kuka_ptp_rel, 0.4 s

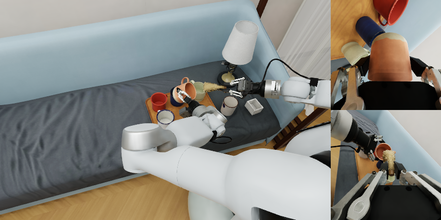R joints -37 41 -29 104 10 -4 -6, 498 -7 265, 59 72 -36, 76 -36 54, 19. L joints 9 -55 75 -92 126 -22 63, 585 128 172, 92 3 -38, 27 65 71, 88. Camera 12 406 974, 52 -17 -84, -31 -95 0

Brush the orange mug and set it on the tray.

R: PTP_REL {A1 0.03, A2 -0.14, A3 0.04, A4 0.03, A5 -0.08, A6 -0.12, A7 -0.10}
R: GRIP(0.0)
L: PTP_REL {A1 7.66, A2 2.03, A3 -13.05, A4 -4.06, A5 -20.15, A6 12.89, A7 -2.08}
L: GRIP(47.2)
